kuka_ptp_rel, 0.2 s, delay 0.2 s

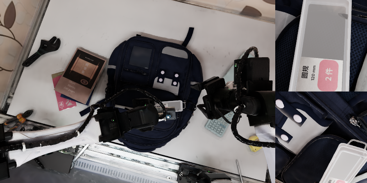R joints 15 86 78 -69 -20 70, 279 -170 187, 12 40 -91, -78 -53 -33, 64. L joints -62 93 53 -11 -9 14, 216 -51 100, 42 -50 -76, -90 -36 -26, 41. Camera 154 1 749, 16 4 -99, 24 -97 0

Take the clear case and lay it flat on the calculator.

R: GRIP(65.1)
L: PTP_REL {A1 0.09, A2 -0.08, A3 -0.09, A4 -0.14, A5 0.03, A6 0.27}
L: GRIP(36.6)
